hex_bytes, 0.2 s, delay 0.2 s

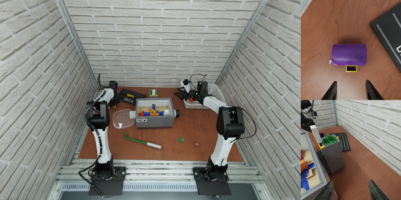R 220 656 651, -80 32 51, 53 0 85, 56. L -292 786 630, -20 94 29, 81 0 59, 45. Camera 865, 1 76 65, 100 -2 0

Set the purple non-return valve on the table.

80080080080080080069A7F07FA82A80080080086F
